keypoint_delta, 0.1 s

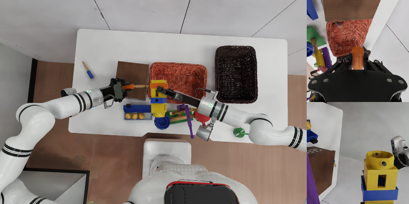R 33 615 92, -87 29 39, -36 -92 -12, 44. L -106 661 111, 58 74 35, -10 -36 93, 17. Camera 955, -1 100 8, 100 1 0

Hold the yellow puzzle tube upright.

R500500500484459495516541505 L508497498503506484499493517
